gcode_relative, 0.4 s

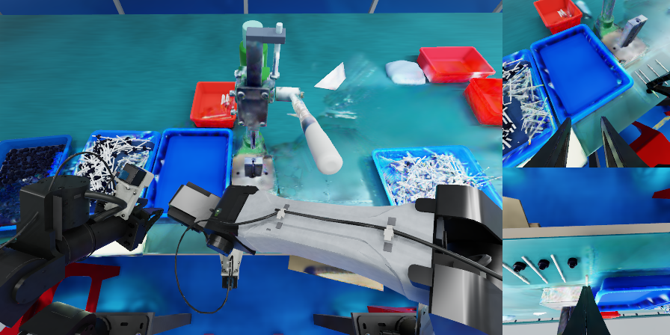R 214 43 44, 32 4 -95, 1 100 4, 2. L 231 217 110, 61 -35 -72, -50 -87 0, 42. Camera 51 1 580, 51 0 -86, 0 -100 0

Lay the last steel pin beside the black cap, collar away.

T1 G91 G1 X-0.5 Y-0.2 Z-8.3 A-0.7 B0.4 C0.0 S0.0
T2 G91 G1 X0.0 Y0.0 Z0.0 A0.0 B0.0 C0.0 S42.8
